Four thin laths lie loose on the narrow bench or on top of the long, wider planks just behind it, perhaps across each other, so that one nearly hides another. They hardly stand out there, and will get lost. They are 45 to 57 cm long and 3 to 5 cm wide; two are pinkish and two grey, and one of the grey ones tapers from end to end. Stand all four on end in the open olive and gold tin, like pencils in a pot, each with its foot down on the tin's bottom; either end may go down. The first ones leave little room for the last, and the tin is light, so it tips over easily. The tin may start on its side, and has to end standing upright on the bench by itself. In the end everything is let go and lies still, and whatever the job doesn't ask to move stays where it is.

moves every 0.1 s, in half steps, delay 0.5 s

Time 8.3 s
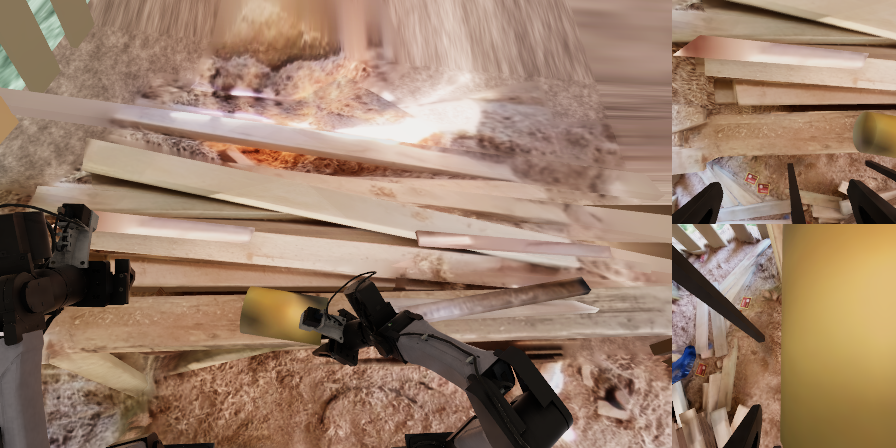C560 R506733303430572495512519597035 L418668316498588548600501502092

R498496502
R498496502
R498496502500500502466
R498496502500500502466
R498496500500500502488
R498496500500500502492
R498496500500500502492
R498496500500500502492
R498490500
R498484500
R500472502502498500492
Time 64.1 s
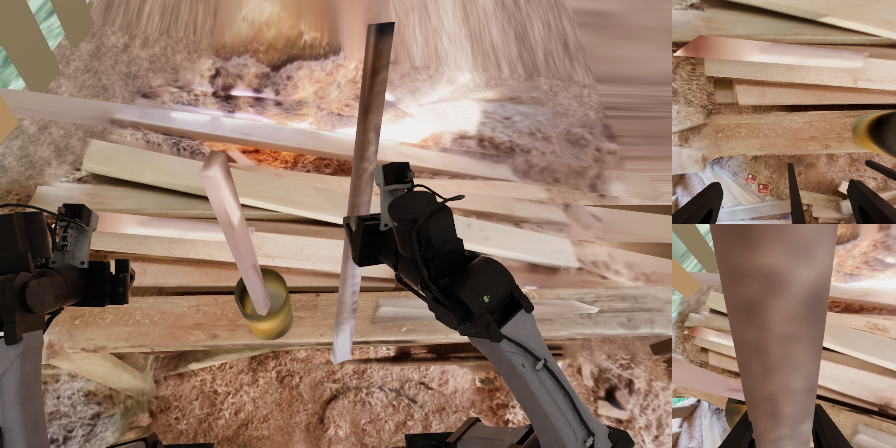C560 R521646332455555570589532533039 L418669316498588548600501502092

R447364485557482521490
R445366483555482521490
R433362474555478521490
R433358474557478523490
R441360474555480525490
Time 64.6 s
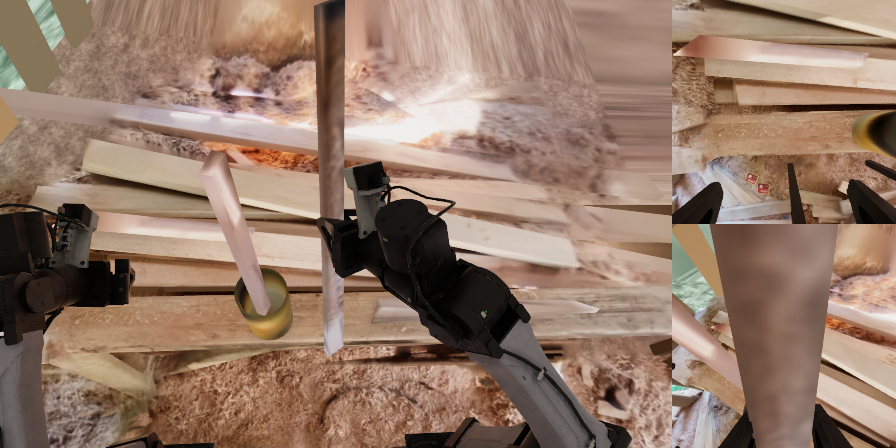C560 R510636328443545569582525551039 L418669316498588548600501502092

R437364474555480525490
R437366476552480527490
R443370479550482529490
R451376485544486529490
R459378488540488530490
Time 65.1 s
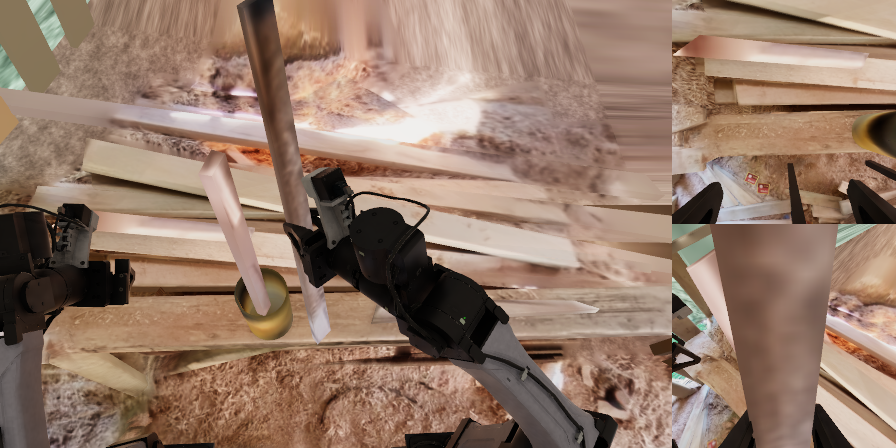C560 R497630323433537565573513567039 L418669316498588548600501502092

R463376488538490532490
R471380486534490532490
R479384489532492534490
R484384493530494534490
R486386493528494534490
